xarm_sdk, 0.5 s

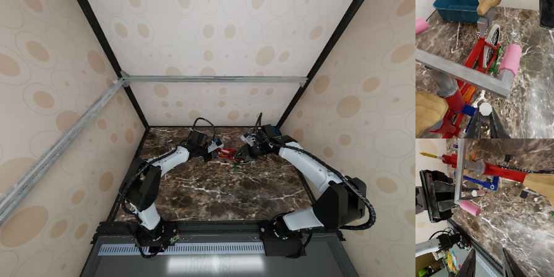R 310 -107 211, 13 73 -67, 12 -69 -72, 31. L 360 -5 158, 21 -79 -58, -97 -23 -3, 11. Camera -55 63 793, 65 -1 -76, -1 -100 1
right.set_servo_cartesian([310.1, -106.7, 211.3, -133.2, -10.2, -0.4])
right.set_gripper_position(285)
left.set_servo_cartesian([360.3, -4.8, 158.4, -176.6, -54.5, -79.3])
left.set_gripper_position(99)

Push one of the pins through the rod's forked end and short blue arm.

right.set_servo_cartesian([310.0, -106.6, 211.4, -133.2, -10.2, -0.4])
right.set_gripper_position(291)
left.set_servo_cartesian([369.2, -11.8, 158.2, -170.1, -57.3, -86.2])
left.set_gripper_position(0)
